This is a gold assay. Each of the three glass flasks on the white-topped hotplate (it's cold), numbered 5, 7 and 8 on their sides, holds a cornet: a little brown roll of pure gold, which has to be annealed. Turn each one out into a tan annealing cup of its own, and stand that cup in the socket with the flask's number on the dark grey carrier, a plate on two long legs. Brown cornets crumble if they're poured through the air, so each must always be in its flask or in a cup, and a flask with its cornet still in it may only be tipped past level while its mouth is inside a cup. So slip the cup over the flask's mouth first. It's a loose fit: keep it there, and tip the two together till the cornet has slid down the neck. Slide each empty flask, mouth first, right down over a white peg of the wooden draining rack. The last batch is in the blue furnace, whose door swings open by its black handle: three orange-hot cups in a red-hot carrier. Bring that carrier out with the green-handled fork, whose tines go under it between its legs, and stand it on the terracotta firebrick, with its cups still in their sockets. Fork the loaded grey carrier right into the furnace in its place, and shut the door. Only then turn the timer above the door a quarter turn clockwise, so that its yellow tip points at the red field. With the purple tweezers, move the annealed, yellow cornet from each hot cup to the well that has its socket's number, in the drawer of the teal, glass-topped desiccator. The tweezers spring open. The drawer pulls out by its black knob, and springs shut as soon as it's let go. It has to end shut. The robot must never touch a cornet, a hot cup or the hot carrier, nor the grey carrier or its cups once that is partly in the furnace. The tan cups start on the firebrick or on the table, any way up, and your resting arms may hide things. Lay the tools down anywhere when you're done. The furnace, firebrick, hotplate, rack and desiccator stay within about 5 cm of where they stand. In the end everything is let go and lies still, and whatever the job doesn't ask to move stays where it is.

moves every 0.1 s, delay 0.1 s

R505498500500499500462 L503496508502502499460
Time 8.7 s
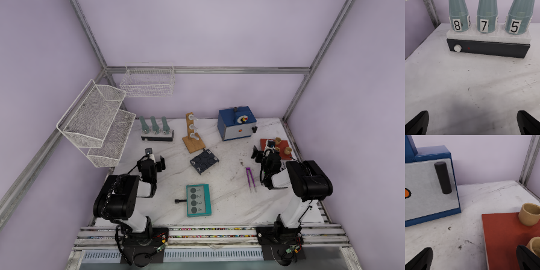C551 R590697393508524597600501491092 L431703374475538589597509523092

R509496500500498500462 L506492516504504498460
R519489499501494500481 L512480537510510496480
R530482498503491499500 L517467557517515494500
R535477494505488498500 L521455568523519493500
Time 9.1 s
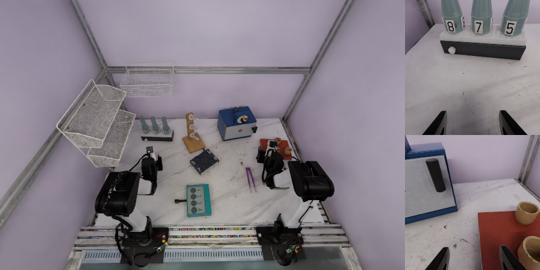C551 R595698393507525596600502492055 L433703379480537591598507519053

R531478490506484498500 L524449569526522494500
R525492485505482497500 L525447563527524496500
R521503481506480496500 L525448558528525497500
R512507481506481496500 L521456543525522499500
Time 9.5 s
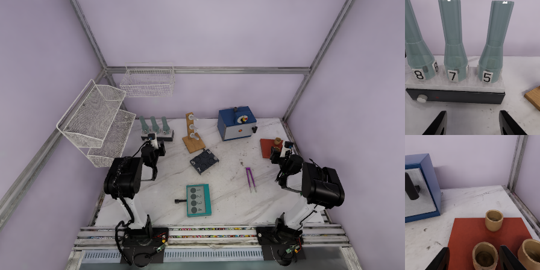C551 R611694389501522598600501499055 L438693401500519598600497501053

R506507483507483496500 L519463531521519500500
R496497490507486496500 L513472516515514501500
R493490497508489496500 L509477508511509501500
R492488500506492496500 L504482503508505501500
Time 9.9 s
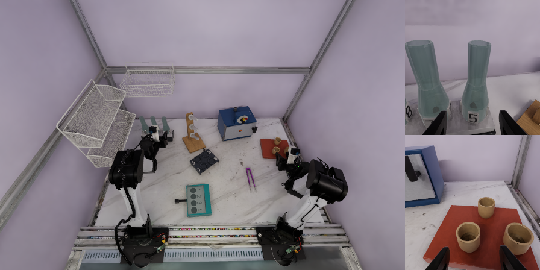C551 R615699384490520597600501510055 L443686410516504599599497484053

R495492500505495497500 L502486502507503501500
R498494500503497498500 L500488502506501501500
R499495500503498498500 L499488503506501501500
R500497500 L499491503505500501500
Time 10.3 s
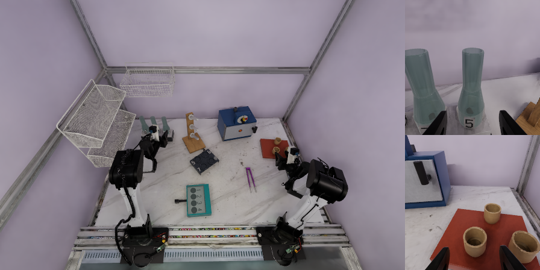C551 R613697384486517597599499515055 L444685410519501598598497481053

L499494502503500500500
L500497501
hold
hold
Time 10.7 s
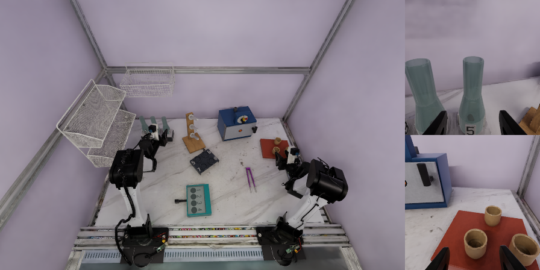C551 R613696384485516598599497516055 L444682411520498598598498480053

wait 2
R501502502 L501501503
R500505505 L501500506
R500510511 L504500515
R499511517 L506502521
R501505516 L505506518
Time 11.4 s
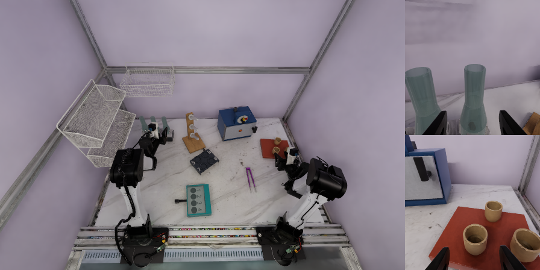C551 R613699384485517597599499516055 L443681413520495598598499480053

R499502516 L506510516496500500500
R500501515503502499500 L506512514495500500500
R500502515502502499500 L506511515495499500500
R500503513 L506510513495499500500
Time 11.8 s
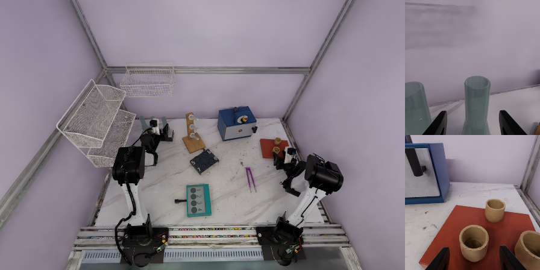C551 R613703388484518597599498516055 L444679420521493598598499479053

R500501512 L505510511495499500500
R500499510 L504511507495499500500
R500499509 L503511507495499500500
R500499509 L504511507496499500500
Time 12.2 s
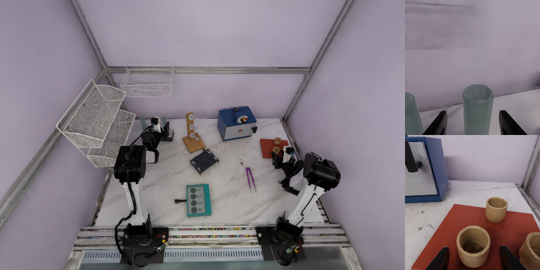C551 R613705391485518597599498516055 L445679423520494598598499479053

R500500511 L505510509496499500500
R499501510 L505510508496499500500
R499499508 L504510505496499500500
R500497506 L503509503496499500500
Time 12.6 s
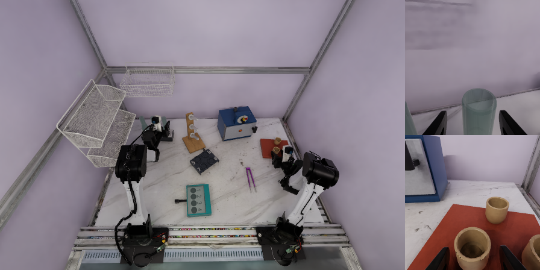C551 R613706392485518597599497516055 L446679425520494598598499480053

R500496505 L502510502496499500500
R500495505 L502509501496499500500
R500496504 L502509501496499500500
R500498503 L503509501496500500500
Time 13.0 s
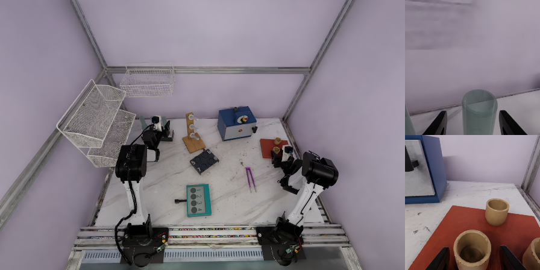C551 R613706393486517597599497515055 L446679425520494598598499480053

L503508501497500500500
L502506501
L501503501
L500500500
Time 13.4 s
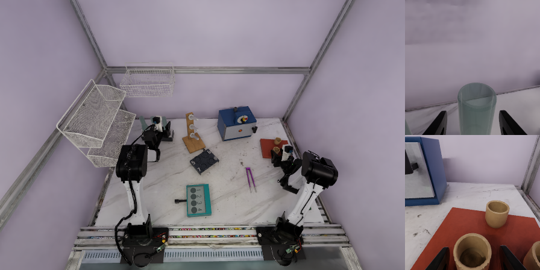C551 R613705394486516598599497515055 L446681425520497598598499480053

hold
L500498500
L500498500
L500498500
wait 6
R500500500500500500470 L500499500500500501463
R500500499500500500470 L500499500500500500463
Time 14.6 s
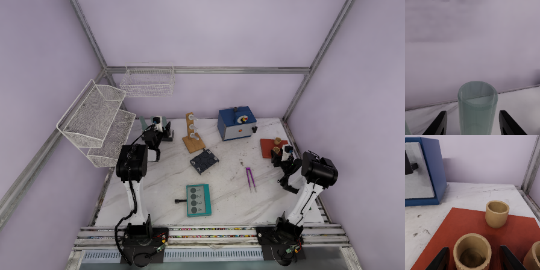C551 R613705394486516598599498515047 L446682426520497598598499480044

R500500499500500500485 L500499500500500500481
R500500500500500500489 L499499500500500500488
R500500500500500500489 L499499500500500500488
R500500500500500500489 L500499500500500500488
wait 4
R501496500 L499491498
R501491500 L499484495
R500478501 L495482479
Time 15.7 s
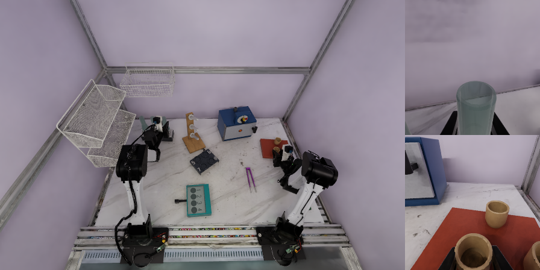C551 R613705394486516598599498515036 L446682426520498598598499480028

R499466501 L492479463
R488458504502496495490 L499479449499503500490
R477463505503492491490 L505478447498507499490
R458477508504486483490 L522481446494513498490
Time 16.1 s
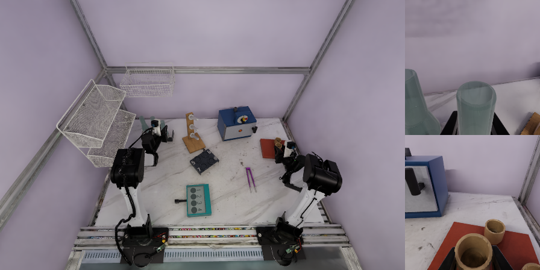C551 R611694395485513598599494516036 L446681415520504598598497480028

R447485510505482477490 L536487445490518496490
R438484510509479472490 L546497443485523494490
R434479508514477470490 L553506441481525493490
R434475504518477469490 L557514442477527492490
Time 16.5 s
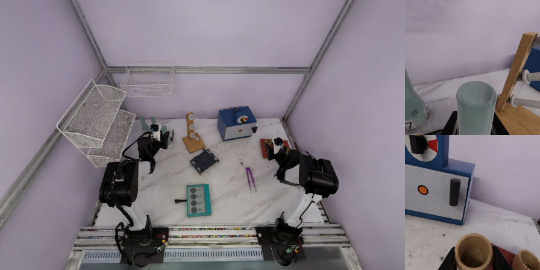C551 R594690398469512594591474533036 L454676399534512593594493467028

R433474501520477469490 L557518442474527491490
R432473497522478470490 L555517442471527490490
R432472494524478471490 L554517440470527490490
R433472490526478472490 L551513437468526490490
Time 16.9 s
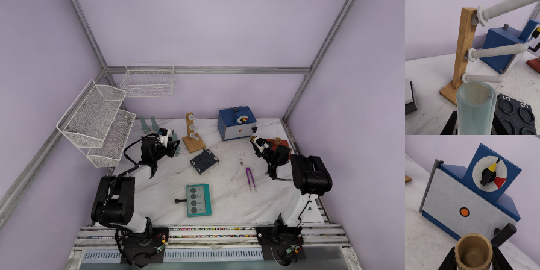C551 R574686398452507587573447544036 L468678386555525580584479449028

R433473487527479473490 L549507434468526489490
R434472482529479475490 L545498431468525489490
R434472478530480476490 L541491427469525489490
R436471474532480478490 L537488424468523489490
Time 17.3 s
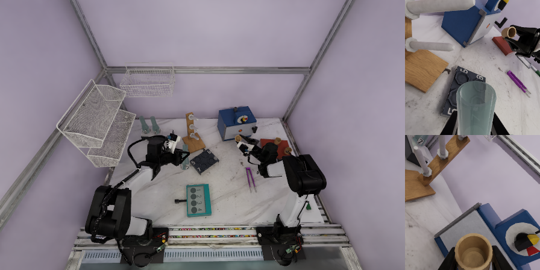C551 R548681394432502573542419541036 L485680367576541551565454440028

R437470472533481480490 L533487422467522489490
R438470468535481482490 L535488436472518491490
R440470465536481484490 L538489452477514493490
R442469461537482486490 L536491471484508494490
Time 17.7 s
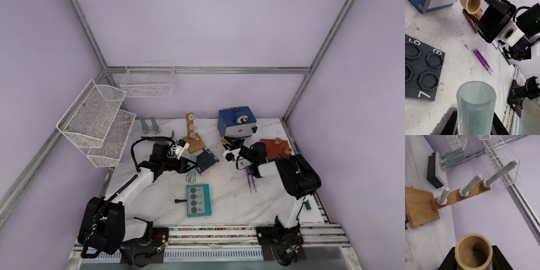C551 R527676385417497556518404522036 L496677349586545525550435443028

R445468459538482488490 L530491485490504495490
R454470458535485491490 L518494495494501496490
R462472458531488493490 L509495501497499497490
R476478462524492496490 L504495503498499498490
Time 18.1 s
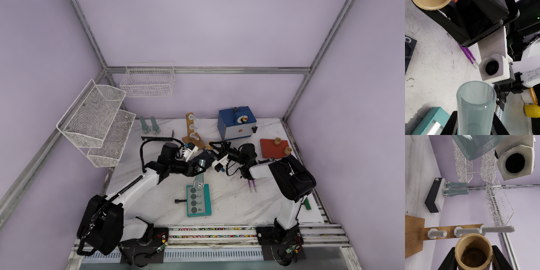C551 R510672373408493539506400497036 L505676342588544515545428447028

R486484465517496498490 L503495502
R496492472510499499490 L503495501
R500497478506500499490 L503497500
R502494489505502500490 L502498499
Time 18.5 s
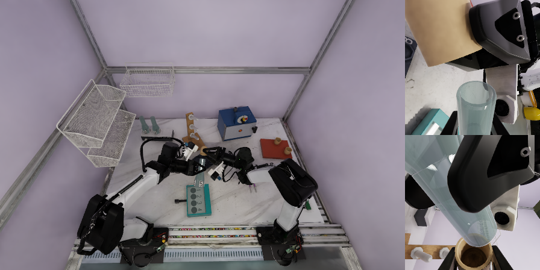C551 R502669361405491528504402480036 L505675344588544516546428448028

R504492495504502501490 L502498499
R504492497504502501490 L502498499
R504492497503502501490 L502498499
R504493497503502501490 L501498498
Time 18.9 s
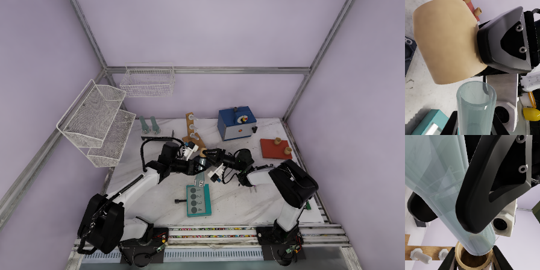C551 R502669360405490528504402478036 L505675344588544516546427449028

R504493497 L501498498
R503494498 L500498498
R501495499
hold
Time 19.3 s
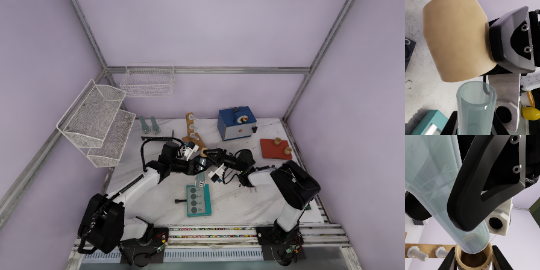C551 R503667359405489530504403476036 L506675343589543516545427449028

hold
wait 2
R500501498
R500501497
R500502495499499500490 L499500500
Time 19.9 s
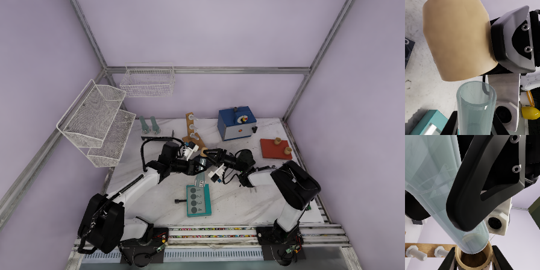C551 R503667359405489530504403476036 L506675343589543515544427449028

R499502493 L499501499501500499490
R499502492 L499502499
R498502491 L500503499
R499501493 L500505499
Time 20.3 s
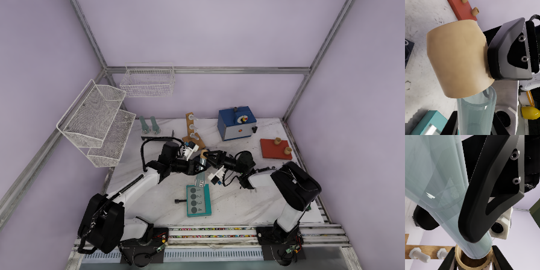C551 R503669357405489529504403477036 L506674343589543515544427448028

R499500495 L499508499
R500499496 L498509499
R499500494 L499511499
R498501492 L499511499
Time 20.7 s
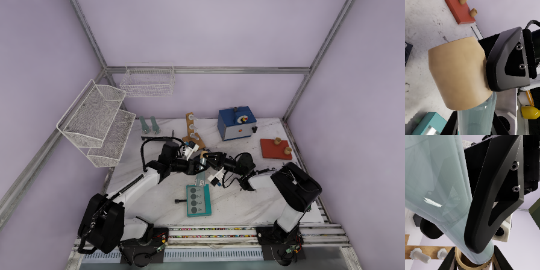C551 R503669355405489530504403477036 L506674343590541515543427447028

R498501491 L499511499
R498502491499498499490 L498510500
R497502490 L498509500497498502490
R497503490 L498508500493498503490
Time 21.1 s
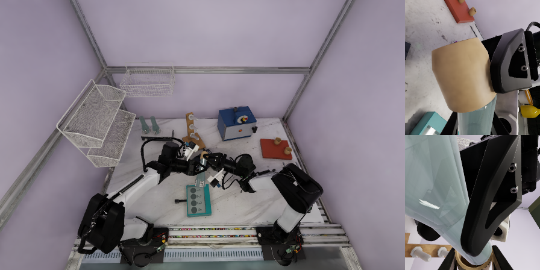C551 R503669354406489532504403477036 L506674343590541514542426447028

R497505492 L497507499488498504490
R498504494 L497505498483498505490
R498503495 L497502497479499505490
R497503494 L497500495478499505490
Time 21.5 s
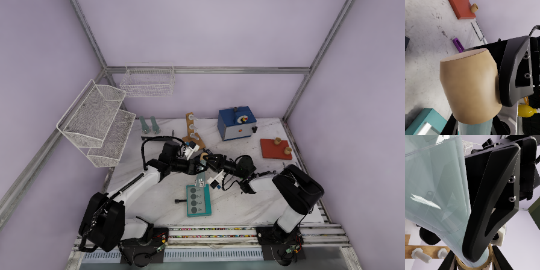C551 R503669353406489532504403477036 L506674343590543512543424451028

R497504495 L496500494477499505490
R497504495 L496502493481499504490
R498504496 L496502493483499503490
R499504498 L497502492485500502490
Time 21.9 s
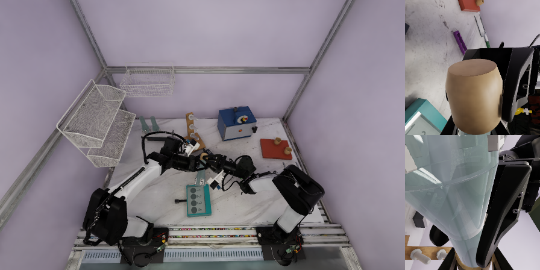C551 R502668352406488531504403476036 L506672343588548506546419464028

R499504499 L497503493487500502490
R500503501 L498504494490500501490
R500503501 L498504494492500501490
R500502501 L498504495493500501490
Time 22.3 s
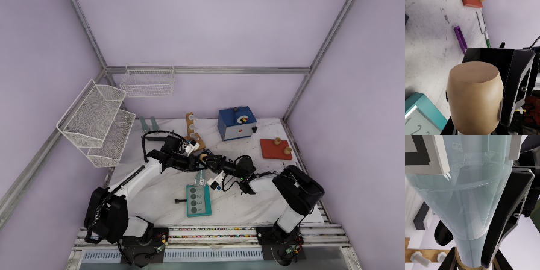C551 R502669351405489529504403477036 L506672342587549503548417470028

R500502502 L498504495493500501490
R500501502 L498503496495500500490
L499502498496500500490
L499502499
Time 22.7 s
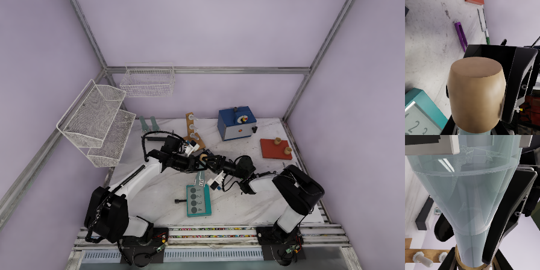C551 R502669351405490529503403478036 L506672341587550500548416474028

hold
hold
hold
hold
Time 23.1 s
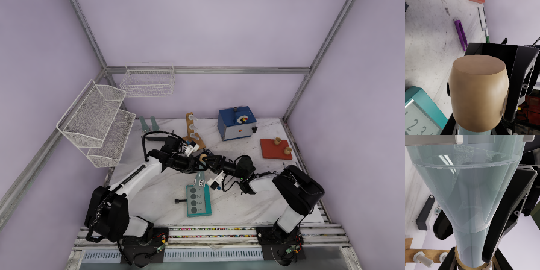C551 R502670351405490529503403478036 L505672341587549499548416475028

R500499500499500502490 L500499500499500501490
R500499500498500502490 L500498500497499501490
R500499500494499504490 L500497500493499501490
R500499499490498504490 L500496499490498502490
R500500499486497505490 L501496498486498502490
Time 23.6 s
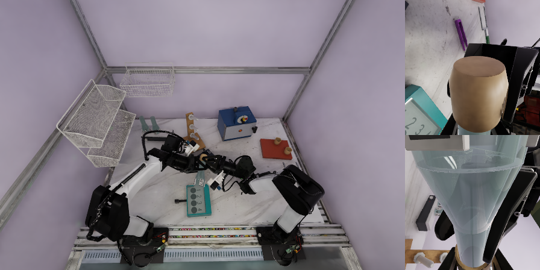C551 R502669351405490529505402480036 L506672341587550498549415479028

R500500499484497506490 L500495496484498502490
R500499499482497507490 L500495495481498503490
R500499499480496507490 L500495494479497503490
R500500499478496508490 L500495493477497503490
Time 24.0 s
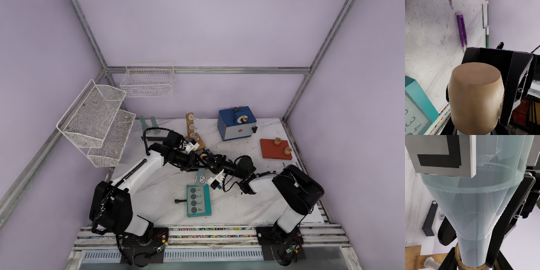C551 R502669351405489529509401492036 L506670342586551494551414490028

R500500499477496508490 L500495492476497502490
R500500499476496508490 L500494493475497502490
R501500500475496507490 L500494493474497502490
R501500500475496507490 L500493493473497502490
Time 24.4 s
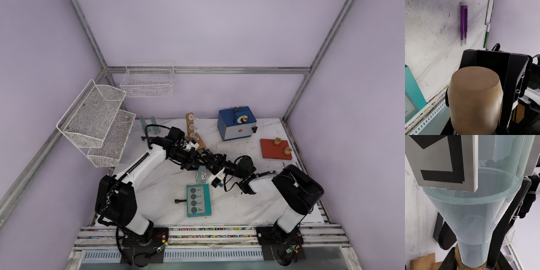C551 R502668350405488528517403515036 L506667342585551486553416511028

R500500500475496507490 L500492493473497502490
R500499500474497507490 L500491493473497501490
R500499500474497506490 L500491493473497500490
R500499501475497505490 L500490494474496500490
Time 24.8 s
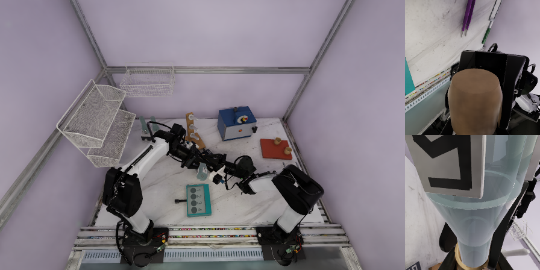C551 R502668350405489528521409535036 L507666343584550478555422530028

R501498501475498505490 L500490495474496499490
R500498501476498504490 L500490495475497499490
R500498501477498504490 L500490496476497499490
R500499502479499503490 L500491496478497499490
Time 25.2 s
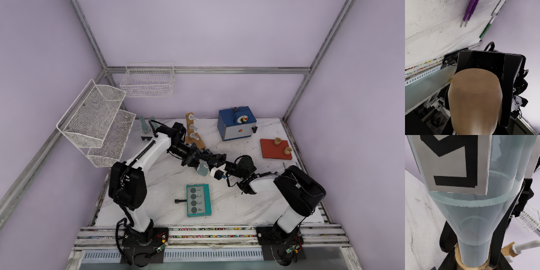C551 R502667350405490529525421556036 L507664343585544470553432550028

R500499502480499503490 L499491497480497499490
R500498502484499502490 L499491497483498498490
R500499503486499501490 L499492497486498498490
R500500503490500500490 L499494496490498498490
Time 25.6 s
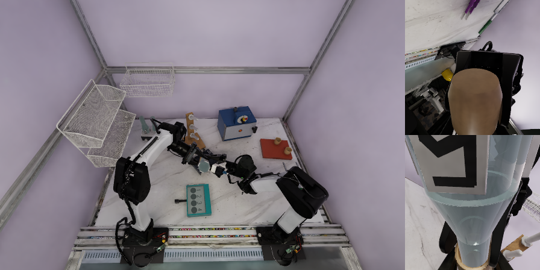C551 R502667350405492530527431567036 L507663344585540466552440560028

R499500501493500500490 L499494495492499498490
R499500501495500500490 L499495495494499498490
R500500502496500500490 L499495495494499498490
R500499502497500500490 L500495496494499499490
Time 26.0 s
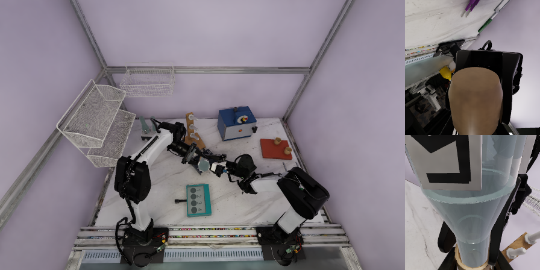C551 R502667350405493530527434570036 L507662344585538465552442563028

L500496496495499499490
L500498497496500499490
L500499498
R500498500
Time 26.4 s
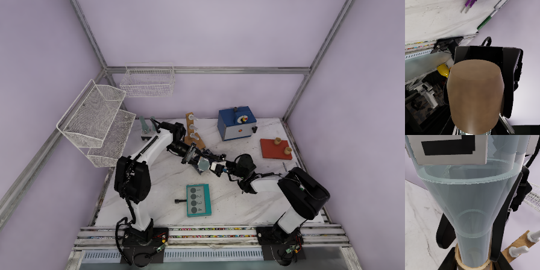C551 R502667350405494530526436572036 L507661343586536464550444565028

R500497500
R500497500
R500497500 L500502500
R500496500
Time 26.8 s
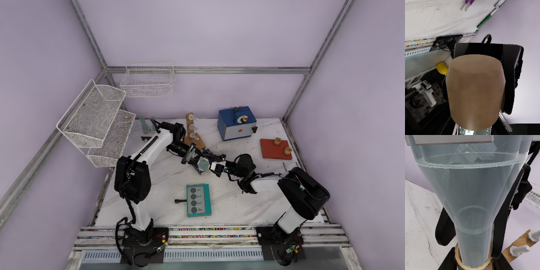C551 R502667350405495530526437573036 L507661343587535464550444566028

R500497500
R500497500
R500497500
R500497500
R500497500
R500497500
R500497500
R500498500
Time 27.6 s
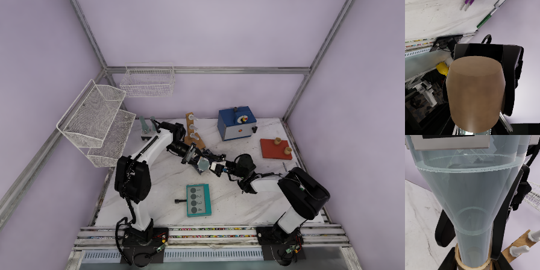C551 R502667350405495530526436573036 L507661343586535464550444566028

hold
hold
hold
hold
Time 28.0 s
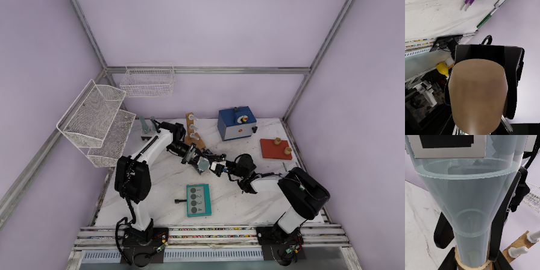C551 R502667350405494530527436572036 L507661343586535464550444566028

R500501501 L500500499
R500502501 L500499498
R500505504 L500496496
R499507506 L499494494
R499510508 L499491491
R500513511 L499487489
R501518513497502499490 L499483491501499500490
R502521515494503499490 L499480493502498500490
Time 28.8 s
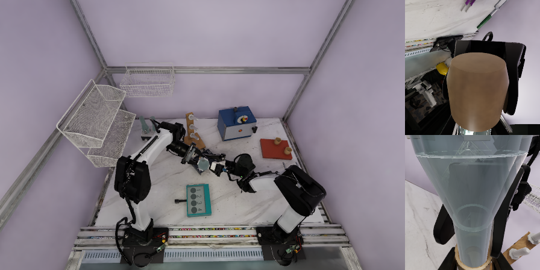C551 R501668352404493528526435572036 L507661343586535464550445566028

R504529519488506500490 L499477503503496500490
R506535524482509501490 L499475513505494499490
R505540528476513502490 L499475523507491499490
R504540531473515503490 L498476529508490499490
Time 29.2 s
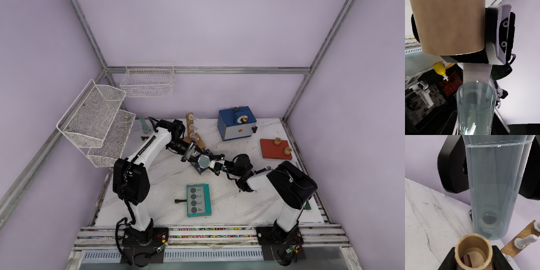C551 R502675356406496533529442576036 L507656345587535467548444568028

R499537533472517504490 L497476536509488500490
R493535532471518504490 L497474540510487500490
R489535533470518504490 L498477546511485500490
R484539530468517503490 L498479550511483500490
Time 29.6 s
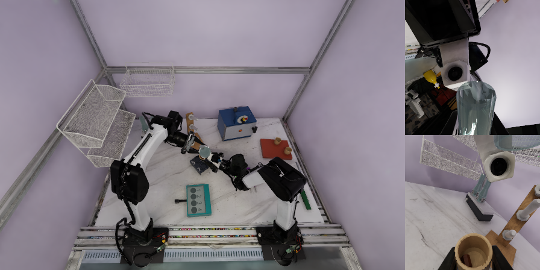C551 R500683366412501547543462582036 L507650354590537479541441569028

R484544530466518502490 L498480554512482500490
R486548530465518500490 L498476557513481499490
R491549523470515499490 L498473560515480499490
R496550517475512498490 L498473562515480498490
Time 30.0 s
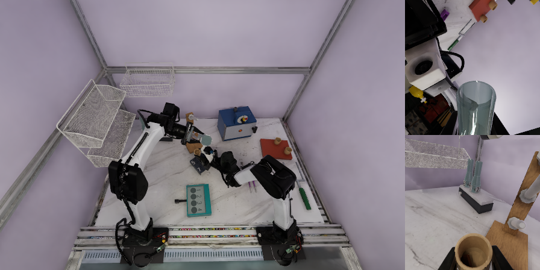C551 R493688375418510557555485582036 L506647368592539496530437571028

R502544509482509497490 L498477555514482499490
R503535503487506497490 L498481548512485499490
R502523500492504497490 L498484534511489499490
R501517499494502498490 L499485523510493499490
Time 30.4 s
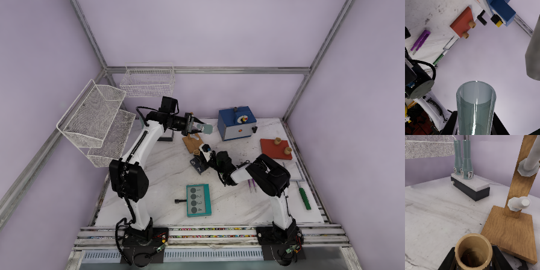C551 R493696379423519561562496579036 L505643380591539511521432571028

R501517499495501498490 L499486516509495499490
R501516499495501498490 L499486513509496499490
R501515499496501497490 L499486512509497498490
R500511499497501498490 L499486512509497498490
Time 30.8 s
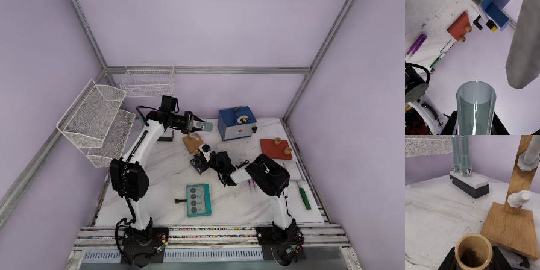C551 R493698379424521561562498578036 L505643382591540514519432571028

R500505499 L499487510508498498490
R500502499 L499489508507498499490
L500492505505499499490
L500495502504500500490
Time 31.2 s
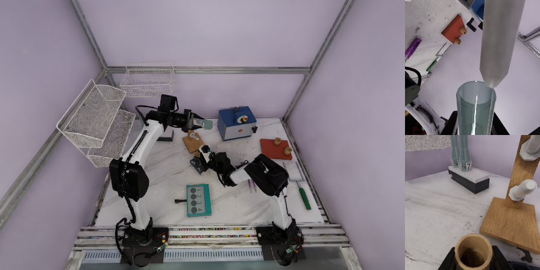C551 R493700378425523561563499578036 L505641385591538518517428568028

L500497500
L500498499
hold
hold
